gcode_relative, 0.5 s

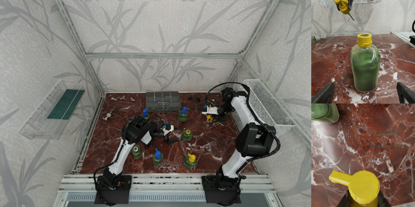R 342 -316 165, 7 17 -98, 97 -25 3, 32. L 285 -85 57, -4 -100 -4, -100 4 0, 83. Camera -115 56 886, 64 1 -77, 1 -100 -1

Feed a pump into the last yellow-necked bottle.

T1 G91 G1 X-12.7 Y55.5 Z45.6 A19.6 B-6.0 C-1.7 S0.0
T2 G91 G1 X0.0 Y0.0 Z0.0 A0.0 B0.0 C0.0 S81.9
